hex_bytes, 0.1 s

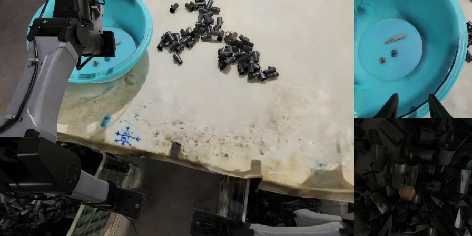R 440 940 -98, 22 97 6, 21 1 -98, 56. L -223 484 406, 0 82 58, 100 0 0, 42. Camera 700, 0 94 33, 100 0 0

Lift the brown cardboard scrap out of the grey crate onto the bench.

7FF7FA8268008027E060480080080080080080089C
